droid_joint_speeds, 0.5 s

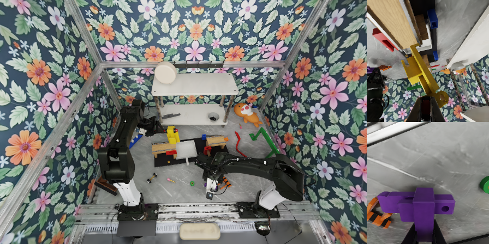R joints 59 93 56 -52 1 -103, 144 -77 55, 2 0 -100, 30 95 0, 16. L joints 0 102 94 -71 42 -90, 367 190 220, 13 -66 -74, 98 -2 19, 13. Camera -125 84 908, 63 -1 -78, -2 -100 0

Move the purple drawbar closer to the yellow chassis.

[-0.01, 0.03, -0.05, 0.07, -0.02, 0.00, 1.00, 0.00, 0.00, 0.00, 0.00, 0.00, 0.00, 1.00]
